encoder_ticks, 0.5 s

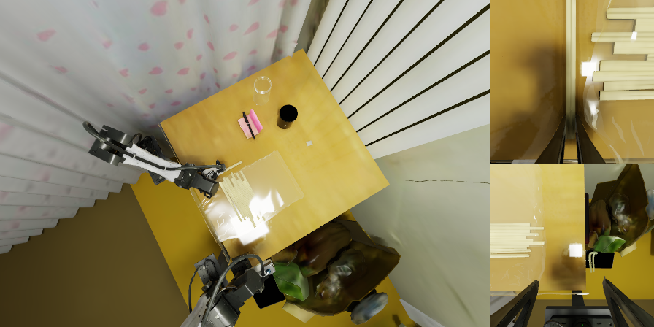R joints 13 48 46 -60 7 12, 203 -280 152, 48 0 -88, -1 -100 -1, 87. L joints -53 92 47 -37 -10 -51, 192 108 14, 23 -1 -97, -2 -100 0, 11. Camera 295 -54 1004, 8 14 -99, 87 -49 0
2198,2599,2575,1361,2123,2190,87,1447,3090,2580,1625,1935,1471,11

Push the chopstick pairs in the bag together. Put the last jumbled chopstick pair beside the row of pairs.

2197,2598,2572,1360,2121,2189,89,1442,3124,2609,1626,1920,1466,5
